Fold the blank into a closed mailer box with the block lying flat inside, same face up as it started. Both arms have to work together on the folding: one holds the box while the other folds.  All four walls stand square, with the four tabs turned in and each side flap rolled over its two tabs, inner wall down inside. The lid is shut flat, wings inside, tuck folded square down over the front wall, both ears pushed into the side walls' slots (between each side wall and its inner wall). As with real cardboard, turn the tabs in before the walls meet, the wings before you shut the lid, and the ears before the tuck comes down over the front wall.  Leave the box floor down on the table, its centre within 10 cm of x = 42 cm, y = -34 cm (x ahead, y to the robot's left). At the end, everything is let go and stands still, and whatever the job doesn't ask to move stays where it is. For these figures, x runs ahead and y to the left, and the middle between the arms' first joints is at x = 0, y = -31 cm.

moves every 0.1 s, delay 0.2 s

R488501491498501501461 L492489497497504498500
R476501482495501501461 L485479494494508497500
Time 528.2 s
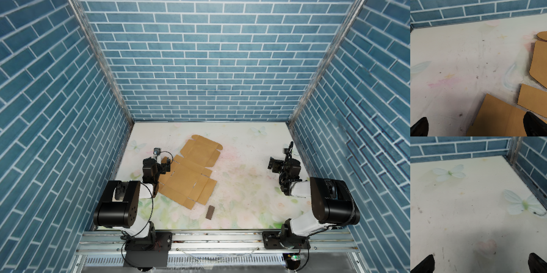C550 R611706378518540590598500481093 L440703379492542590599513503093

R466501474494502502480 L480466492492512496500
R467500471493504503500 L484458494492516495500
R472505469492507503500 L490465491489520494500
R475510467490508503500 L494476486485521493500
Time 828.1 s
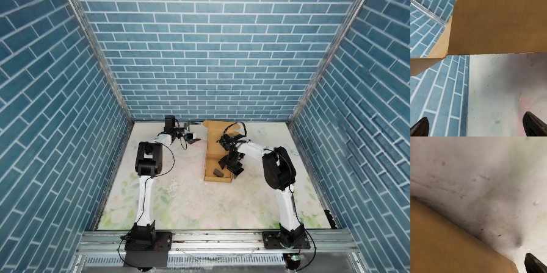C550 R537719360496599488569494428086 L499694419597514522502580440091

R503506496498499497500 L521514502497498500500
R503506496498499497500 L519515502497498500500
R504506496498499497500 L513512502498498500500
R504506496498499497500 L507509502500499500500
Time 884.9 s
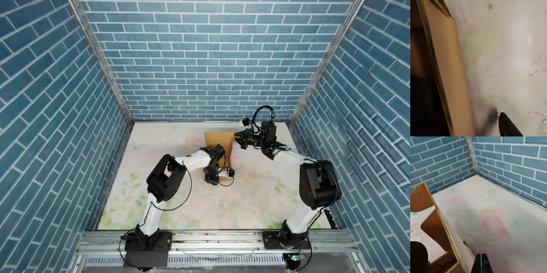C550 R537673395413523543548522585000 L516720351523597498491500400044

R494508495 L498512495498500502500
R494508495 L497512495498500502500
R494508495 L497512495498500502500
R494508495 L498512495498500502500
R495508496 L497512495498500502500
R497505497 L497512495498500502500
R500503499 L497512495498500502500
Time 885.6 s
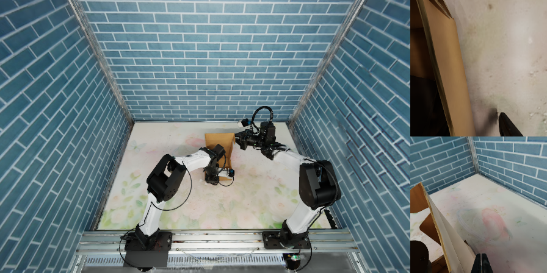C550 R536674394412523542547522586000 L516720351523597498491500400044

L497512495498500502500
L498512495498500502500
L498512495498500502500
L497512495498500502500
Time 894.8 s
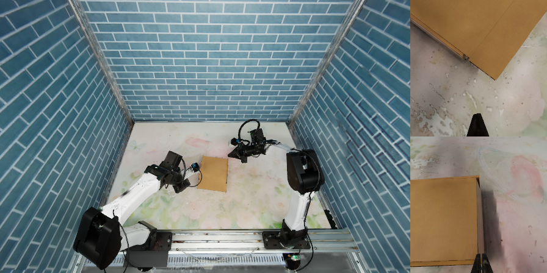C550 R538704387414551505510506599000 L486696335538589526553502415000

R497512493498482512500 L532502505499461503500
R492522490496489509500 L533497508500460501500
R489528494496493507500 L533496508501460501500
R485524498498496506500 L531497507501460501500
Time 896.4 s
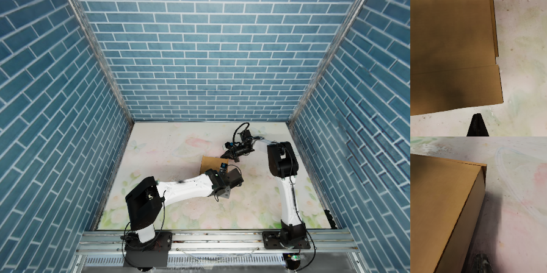C550 R527720391411543488488501599000 L522700331507593536598501478000

R494503491495499504500 L496505502503494504500
R496501492496499504500 L496502504503495504500
R497499493496499504500 L495500504503496503500
R498500493496499504500 L494499504504497503500
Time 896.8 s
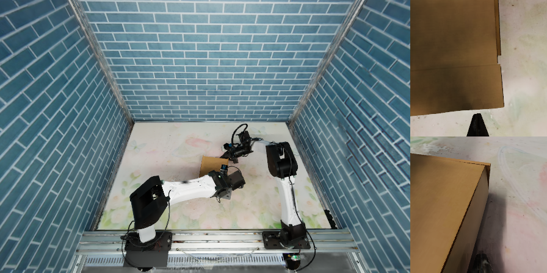C550 R526721390411543488488502599000 L523702331505593535598502481000

R499499493496499504500 L493500503504497504500
R499499493496499504500 L493500503504497504500
R499500492496499504500 L493500503503497504500
R499499492496499504500 L493500504503497504500
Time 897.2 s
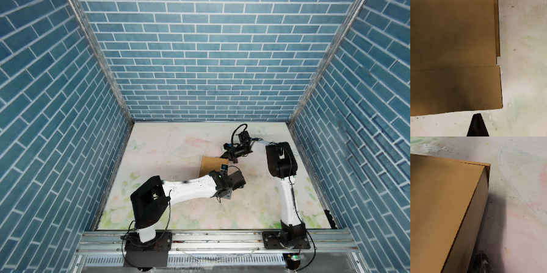C550 R526721391411543488488502599000 L523702331505593536598502482000

R499499492496499504500 L493500504503497504500
R498498493496499504500 L493500504503497504500
R498497494496499504500 L493500504503498504500
R498497493496499504500 L493500504503498504500
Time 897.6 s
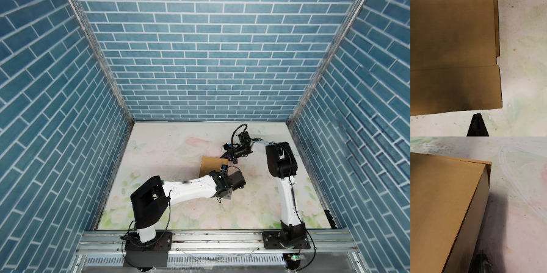C550 R526722390411543488488502599000 L523702331505593536598502482000

R498497493496499504500 L493500503503498504500
R498497493496499504500 L494500502502498504500
R498497493496499504500 L494500502502498503500
R499497493496499504500 L494500502502498503500
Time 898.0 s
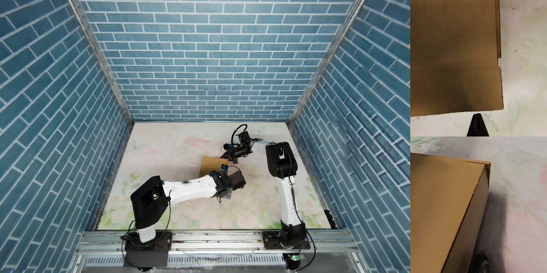C550 R526722390411543488488502599000 L523702332504593537598503483000

R499497493496499504500 L494501502502498503500
R499497493496498504500 L494500502502498503500
R499497493496498504500 L494501502502499503500
R498497493497498504500 L494501502502499503500
R498497494497499504500 L494501502502499503500
R498497494497499504500 L494501502502499503500
R498497494497498504500 L494500501502499503500
R499497493496498504500 L494501501502499503500
R499497493497498504500 L495501500501499503500
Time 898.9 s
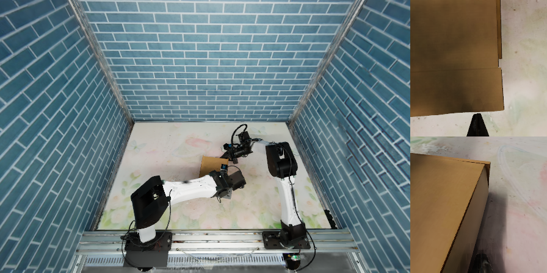C550 R526722390411543488488502599000 L523702332504593538599503483000

R498497494497499504500 L495501499
R498497494497499504500 L496501499
R498497494497498504500 L497501499
R499497493497498504500 L497501499
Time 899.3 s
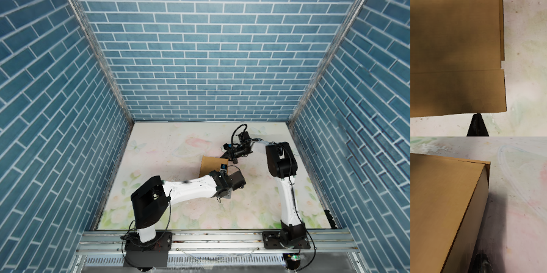C550 R526722390411543488488503599000 L522702332502592538599504483000

R498497493497498504500 L497501499
R498497494497498504500 L497510499
R498497494497498504500 L497519499500500501500
R498497494497499504500 L497526499
R498497494497498504500 L496531499
R498497494497498504500 L498528501
R498497494497498504500 L500524503
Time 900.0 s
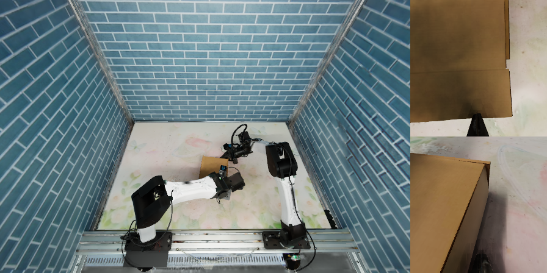C550 R526722390411543488488503599000 L521708332501593538598505483000

R498497494497498504500 L501521505
R498497494497498504500 L500521507
R498497494497499504500 L499519509
R498497494497498504500 L498518511
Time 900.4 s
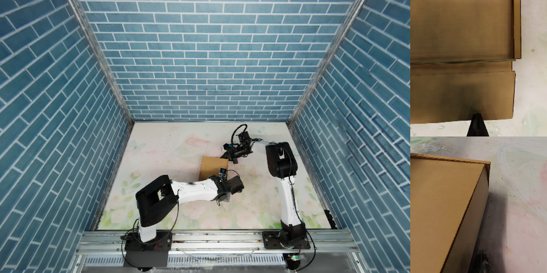C550 R526722390411543488488503599000 L522713332502592538598504483000

R498497494497498504500 L498515513
R498497494497498504500 L498513514
R498497494497498504500 L499510514
R498497494497499504500 L501506515
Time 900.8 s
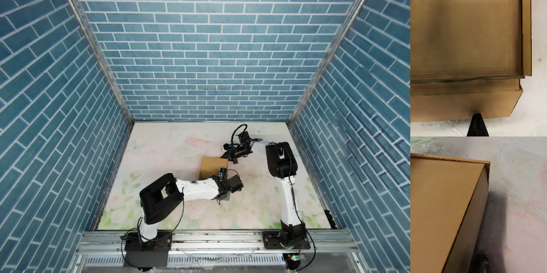C550 R526722390411543488488503599000 L522717336502592539599505484000

R498496494497498504500 L503503516
R498497494497498504500 L506500518
R498497494497498504500 L506499518
R498497494497498504500 L505499516
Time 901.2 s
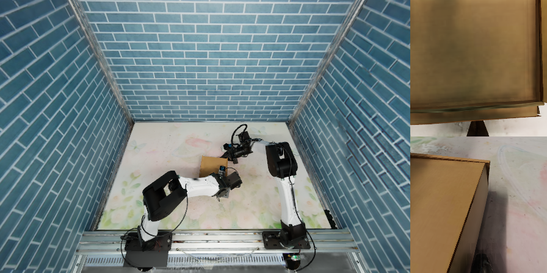C550 R526722390411543488488503599000 L522718340500592538599506484000

R498497494497498504500 L503500512
R498497494497498504500 L503500510
R498497494497498504500 L504499513
R498497494497498504500 L504498514
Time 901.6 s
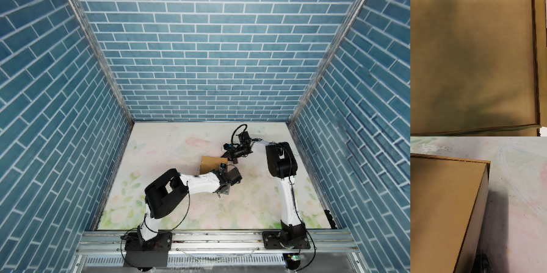C550 R526722390410543488488502599000 L523719343501593537598506483000

R499497494497499504500 L504497516
R499498494497499503500 L504495518
R499499494497499502500 L504495519503500498500
R499500493497499502500 L505495518503500498500
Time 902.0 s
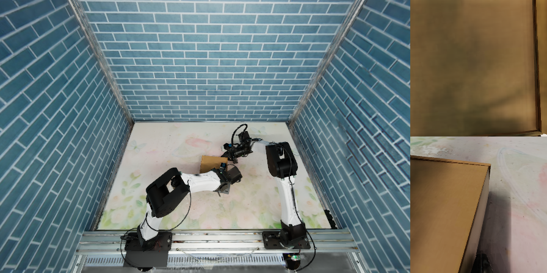C550 R525721391410542488488502599000 L523719344500594535598507482000

R499500493496499502500 L505495518504499497500
R499500492496499502500 L505495517504498497500
R499500492496499501500 L505495517504498496500
R498500492496499501500 L505494517505498496500
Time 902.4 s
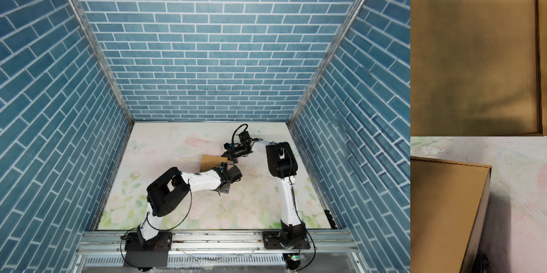C550 R526721391410541489488502599000 L523719344499594534598508480000

R499500492496499501500 L506495517505498496500
R499500492496499501500 L506494517505498496500
R499500492496499501500 L505494517505498496500
R499501492496499501500 L505495517505498496500
R498500492496499501500 L506495517505498496500
R498500492496499501500 L506495517505498496500
R499501492496499501500 L505495517505498496500
R499500492496499501500 L505494517505498496500
R499500492496499501500 L506495517505498496500
R499501492496499501500 L506495517505498496500
R499500492496499501500 L506494517505498496500
R499500492496499501500 L505495517505498496500
R499500492496499501500 L505495517505498496500
R499501492496499501500 L506494517505498496500
R499501492496499501500 L505495517505498496500
R499501493496499501500 L505495517505498496500
R499501493496499501500 L505495517505498496500
R499501493496499501500 L505495517505498496500
R499501493496499501500 L505494517505498496500
R499501493497499501500 L506495517504498496500
R498501493497499501500 L506494516505498496500
R498501493497499501500 L506495516505498496500
R498501493497499501500 L506494516505498496500
R499501497 L505495510504498497500
R500500501498499500500 L503495505503499497500
R501499506499500500500 L502496499502499498500
R502499510 L500497493
R508497512 L497495488501499500500
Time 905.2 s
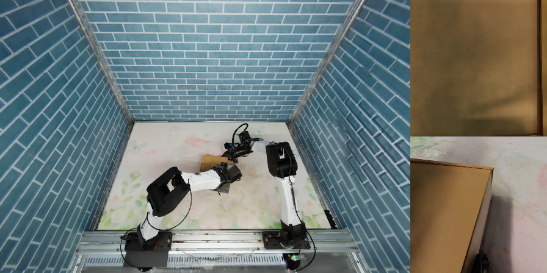C550 R526720391409540487488504599000 L523719344499594534598508480000

R515496514504501499500 L492494483
R523494513505501499500 L484481479499500501500
R530493513505502498500 L476469477
R527495513504502498500 L477468482
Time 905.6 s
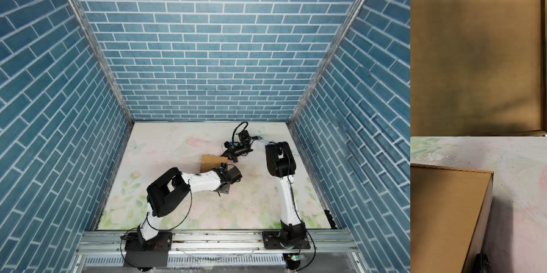C550 R527719391409539485486506599000 L521718342499594535598508481000

R530492508504501498500 L474466482
R530490503504501498500 L470471481498500502500
R531489500504500498500 L467474480497500504500
R526490502504501498500 L473481483497500504500
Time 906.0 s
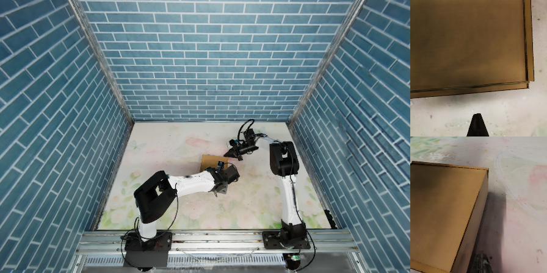C550 R534716392409539486487505599000 L517708339502593537598505481000

R524486501505501498500 L481490486497500504500
R521484502506500498500 L485499488497500504500
R521482502506500499500 L488502489497500503500
R521480503507501499500 L490501491498501503500
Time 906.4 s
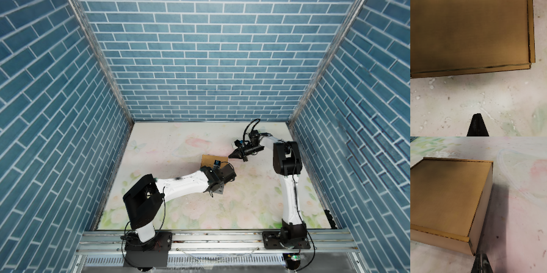C550 R540716390409539485487508599000 L514703337501593536598506481000

R519479505507501498500 L490501491498501503500
R517479505508501498500 L490500491498500502500
R515479505508500498500 L490500491498500502500
R515478506508501498500 L490501491498500502500
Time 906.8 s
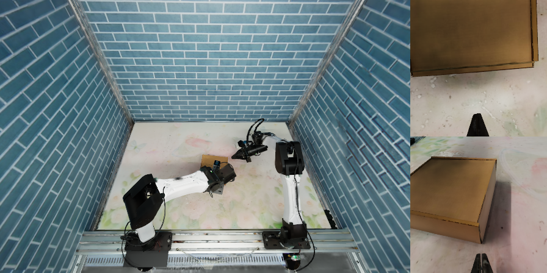C550 R544715388409538484487509599000 L514703337501593536598506481000

R516479506508501498500 L490500491498501502500
R515480506508501498500 L491500491498501502500
R512481507508501497500 L491500491498500502500
R510483507508501497500 L491499491
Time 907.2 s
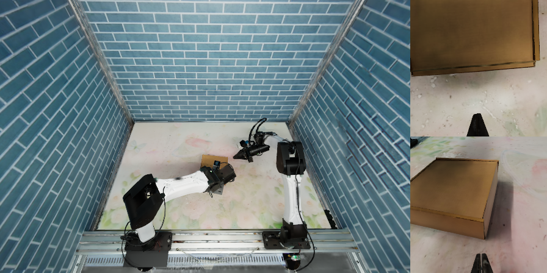C550 R546714388409538484487509599000 L513703337501593536598507481000

R508483508508501497500 L491499492
R508484508507501497500 L491499492
R508485508507501497500 L491499492
R508486508507501497500 L491499491
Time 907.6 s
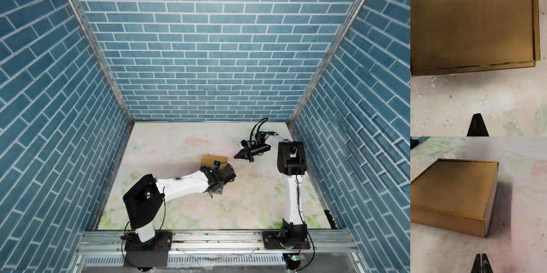C550 R547713388409538484487508599000 L513703337501593536598507481000

R508486508508501497500 L491499492
R508486508508501497500 L492499492
R508486508508501497500 L493499493
R508486508508501497500 L494499493
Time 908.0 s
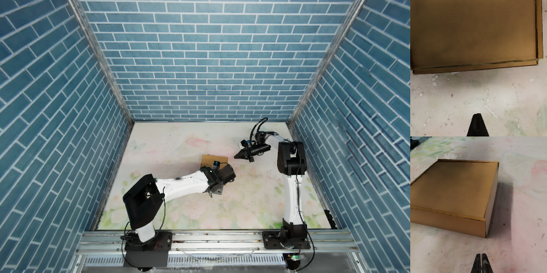C550 R547713388409538484487509599000 L513704337500594535598507481000

R508486508508501497500 L494498494
R508488508507501497500 L494498494
R506495506505500497500 L494498494
R504502504502500497500 L494498494
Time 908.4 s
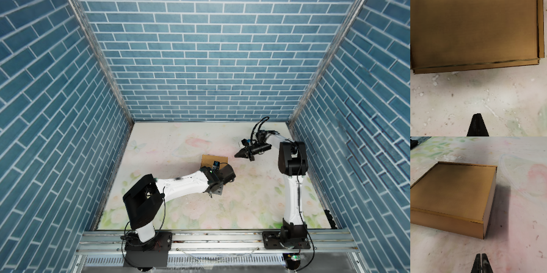C550 R548709389408538487487504599000 L512704337500594535598508481000

R502506502501499497500 L494498494
R502506502 L494498494
R502506502 L495498495
R502507501 L497499497
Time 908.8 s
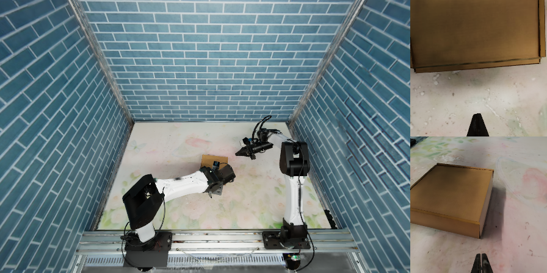C550 R548707390409539488487502599000 L512703336499594535598508481000

R502508500 L498501498
R502508500 L499502498
R502508500 L500501499
R502508500
